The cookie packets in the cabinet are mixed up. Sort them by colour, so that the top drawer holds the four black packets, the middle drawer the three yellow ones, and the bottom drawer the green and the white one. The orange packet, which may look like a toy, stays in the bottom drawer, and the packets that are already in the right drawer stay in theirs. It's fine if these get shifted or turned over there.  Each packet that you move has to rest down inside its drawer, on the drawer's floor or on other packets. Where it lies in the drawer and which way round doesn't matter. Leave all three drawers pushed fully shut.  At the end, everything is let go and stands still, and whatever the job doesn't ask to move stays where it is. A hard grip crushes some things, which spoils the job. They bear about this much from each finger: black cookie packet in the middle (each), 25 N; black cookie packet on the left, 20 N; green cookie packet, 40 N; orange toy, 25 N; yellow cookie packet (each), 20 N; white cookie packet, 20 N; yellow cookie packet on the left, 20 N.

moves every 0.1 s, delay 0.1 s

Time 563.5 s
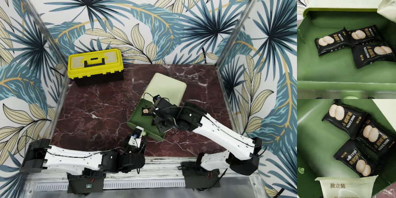C559 R517676323473590534584505554036 L496693319538535586592500460044

R504479488512472512500 L524503535500504500500
R504478487512471512500 L526499536500504499500
R503477486512471512500 L529494537501504497500
R503477485512471512500 L530492538501504497500
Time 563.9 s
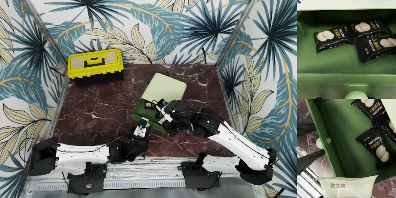C559 R523674320460585533569504573036 L500696331536537586592503460044

R503477485512470512500 L530492538501504496500
R503478484513470512500 L529492537501504496500
R498481487510476510500 L526493531501504496500
R493483489508482509500 L523493526501504496500
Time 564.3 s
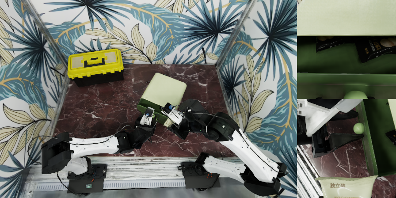C559 R527671318449580530551501586036 L507696344536537586592503461044

R490485492505488508500 L519493518501504496500
R491487495504493508500 L515494515501504496500
R493487497503495508500 L513494513501503496500
R493487497503496508500 L513494513501503497500
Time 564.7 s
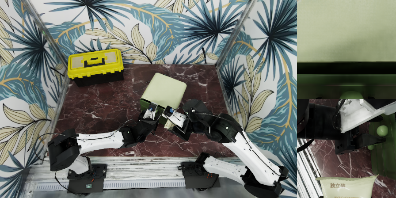C559 R526671316446580527544500590036 L510696349537537585591502459044

R493486498503497508500 L511494510501502497500
R493486497503497508500 L508495506501502497500
R493486497503497508500 L506495504501501496500
R493486497503497508500 L506495504501501496500
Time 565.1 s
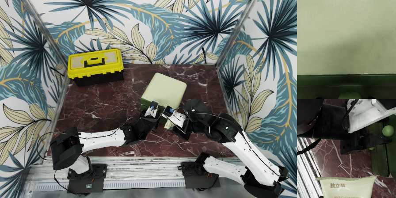C559 R527671316446580527544500590036 L511695350538538584591503458044

R493486497503497508500 L499495491501501496500
R493486497503497508500 L492495478501501496500
R494487498503498507500 L487506471501501496500
R496490499503498505500 L484515469501500496500
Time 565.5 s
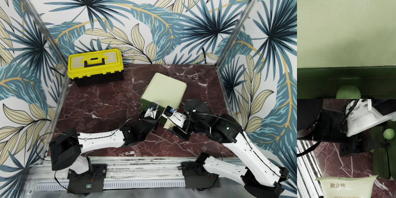C559 R526669316442577527543501590036 L510696345540537584590503456044

R497494500502499503500 L488528483501498496500
R498496501 L492535495501497496500
R499497500 L497533502501496495500
R499497500 L502528509501497495500
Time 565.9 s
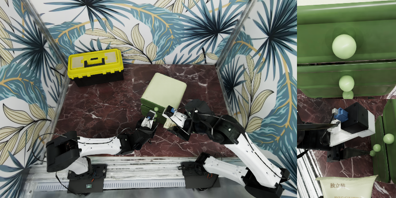C559 R525669316441576527542501591036 L507707340540538583589505455044

R499497500 L505518513501498494500
R500497501 L507510515501498494500
R500497501 L506507514501499495500
R499497500 L507503512501500495500
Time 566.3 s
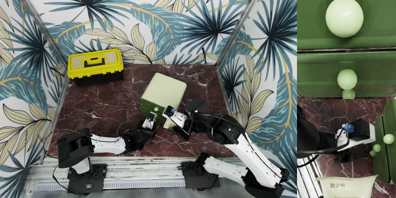C559 R525669316441576527542501591036 L508713344538538585591504458044

R499497500 L509499511501501495500
R499497500 L510495511501501495500
R500497501 L510495510501501496500
R499497501 L509497509501502497500
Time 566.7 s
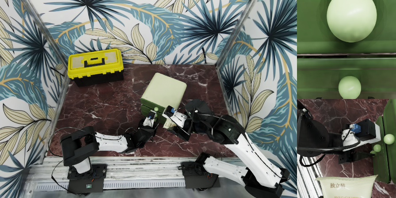C559 R525669316441576527542501591036 L510713347538536585591502458044

R500497501 L508499509
R499497500 L507500509
R499497500 L506499507
R499497500 L505498504
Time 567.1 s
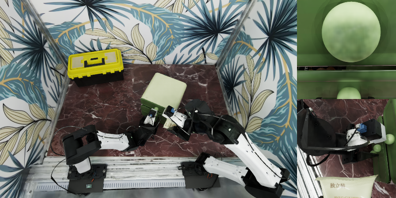C559 R525669316441576527542501591036 L511713349539536585591502458044

R500497501 L504498502
R500497501 L504498502
R500497501 L504498502
R499497500 L504498502
R499497500 L504498502
R499497500 L504498502
R500497501 L503499502
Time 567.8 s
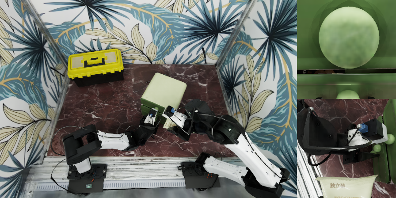C559 R525669316441576527542501591036 L511713349539536585590501457044

R500497501 L502500502
R500497501 L502500502
R499497500 L502500502
R499497500 L502500502
R499497500 L502500502
R500497501 L502500502
R500497501 L502500502
R500497501 L502500502
R500497500 L501500502
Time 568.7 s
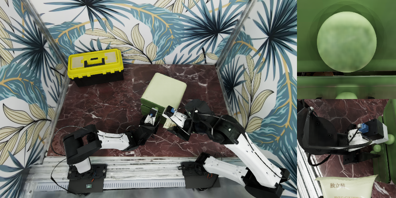C559 R525668316441576527542501591036 L511713349540536584590501457044

R499498500
R499497500
R500498501
R500498501
R500498500
R499498500
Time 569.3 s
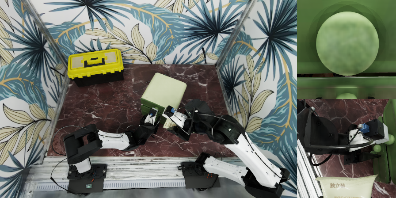C559 R525668316440576527542500591036 L512713349540535584590500457044

R500498500
R500498501
R500498500
R500498500
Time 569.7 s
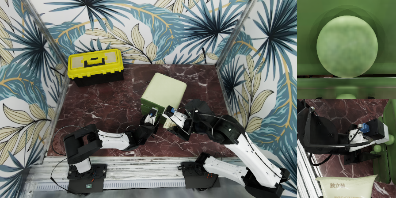C559 R525668316440576527542500591036 L512713350541535584590500457044

R500498500 L500501500499499500473
R500498500 L500501500499499500473
R500498500 L498501495499499500485
R500498500 L495501491500499501494
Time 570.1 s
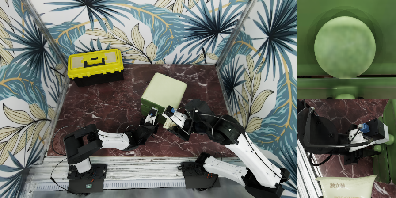C559 R525668316440576527542500591036 L512713349541535584590500456023

R500498501 L489501480500499501494
R500498500 L482502471500499501494
R500498500 L476502461499498501504
R500498500 L475502458
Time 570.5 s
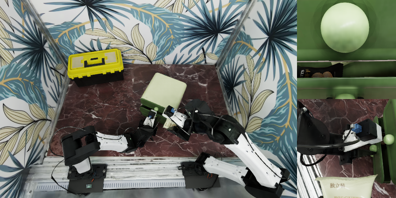C559 R525668316440576527542500591036 L509713343541535584590500456023

R500498501 L475502458
R500498500 L475502458
R500498500 L475502459
R500498500 L476502463
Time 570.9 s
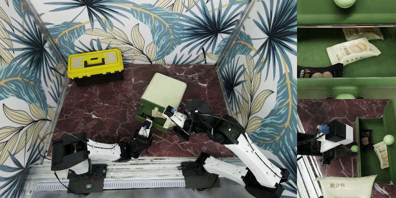C559 R525668316440576527542500591036 L503713331540535585590500457023

R500498501 L480502471
R500498500 L482502476
R500498500 L484502479
R500498500 L484502481
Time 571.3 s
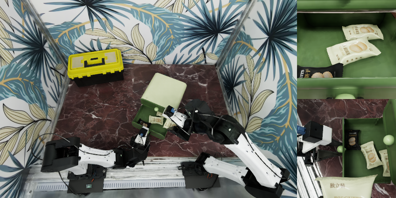C559 R525668316440576527542500591036 L500713323540535585590500457023

R500498500 L485502483
R500498500 L487502486
R500498500 L488501489
R500498500 L489501490
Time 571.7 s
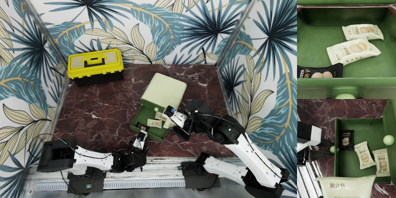C559 R525668316440576527542500591036 L498713319540535585590500457023

R499498500 L488501490
R499498500 L488501489
R500498500 L488501490
R500498501 L489501493
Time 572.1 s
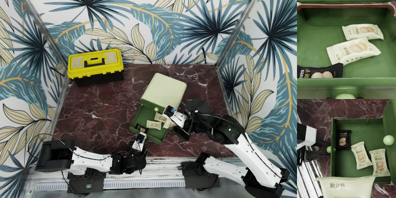C559 R525668316440576527542500591036 L497713316540535585590500457023

R500498501 L491501495
R500498500 L491501496
R500498500 L492501497
R500498500 L492501497
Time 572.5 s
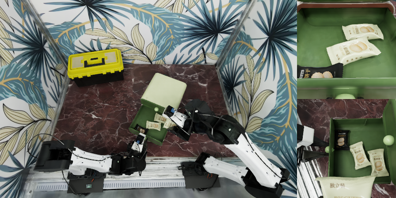C559 R525668316440576527542500591036 L497713316540536585590500457023

R500498500 L492501497
R499498500 L492501497
R500498500 L492501497
R500498500 L492501497
R500498500 L493501498
R500498500 L494501500
R500498500 L496501501
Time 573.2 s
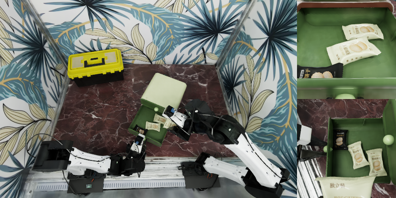C559 R525668316440576527542500591036 L496713315540536584590500457023

R500498500 L496501501
R500498500 L496501501
R500498501 L496501501
R500498500 L496501501
R500498500 L496501502
R500498500 L497501502
R500498500 L497501502
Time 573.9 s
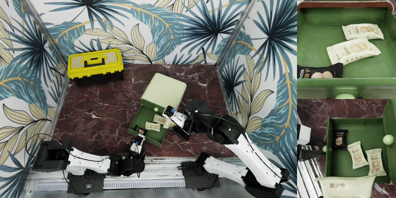C559 R525668316440576527542500591036 L495713314540536584590500457023

R500498500 L497501502
R500498500 L497501502
R500498500 L497501502
R500498500 L497501502
R500498500 L497501502
R500498500 L498501502
R496510504494499496500 L498501501501499500521
R493522507488499493500 L498501501501499500521
R490532509483498489500 L499500501501500501514
R489538509479497487500 L502498500
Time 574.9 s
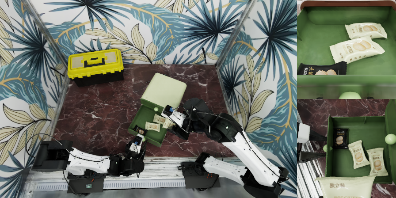C559 R523673318444580521542505591036 L494714315539535585591500458043

R490537506479496487500 L503498500
R491534505479496488500 L503498500
R490531502482496491500 L501498495
R489534501483496492500 L499498490
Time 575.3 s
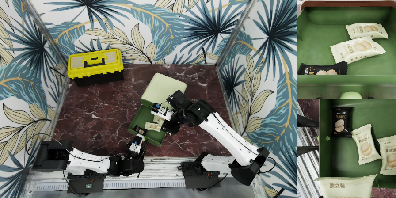C559 R518687322458591501541519589036 L494714315539535585591500458043

R492528498487497494500 L498499490
R491531496490498495500 L496500488
R489535494492499496500 L494500488
R491530495494499497500 L495500490
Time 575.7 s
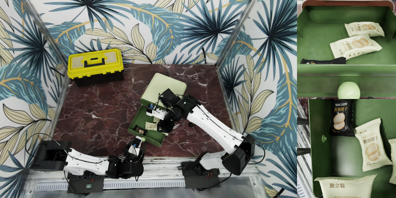C559 R516697323463592491541525588036 L493714311540535585591499457043

R489530494495500498500 L495500491
R488527495497501500500 L496500492
R488527493497501500500 L497499491
R491521495497501499500 L499497493
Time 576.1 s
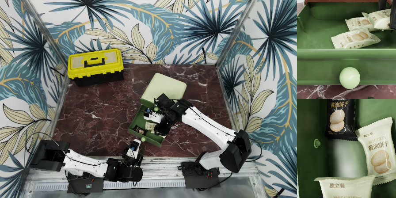C559 R513706321464593488539526588036 L491715308540535585591500457043

R491517496497502499500 L501496496
R493516496498502499500 L503495498
R495518495497501498500 L505494499
R497516495497501498500 L506494498
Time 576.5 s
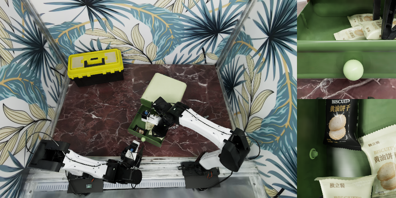C559 R510710321463592489539526588036 L489715307539536585591501458043

R498511496497501498500 L506494498
R498511495497501498500 L506494498
R498512494497501497500 L506493498
R499514493496501497500 L506493498
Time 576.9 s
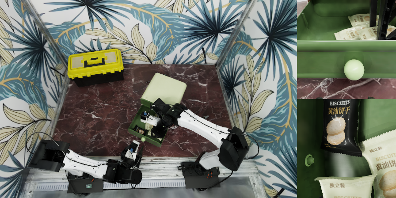C559 R509712321462592489539526588036 L489715307539536585591501458043

R500513493496501497500 L506493498
R501511494497502497500 L507494498
R501508495497501497500 L507494498
R502506495497501497500 L507494498
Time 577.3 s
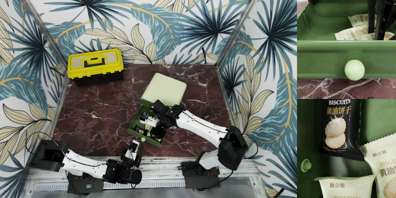C559 R508714321462592489539527588036 L489715307539536585591501458043

R503506495497501497500 L507494498
R503506495497501497500 L507494498
R503506495497501497500 L507494498
R504506494496501496500 L506495498
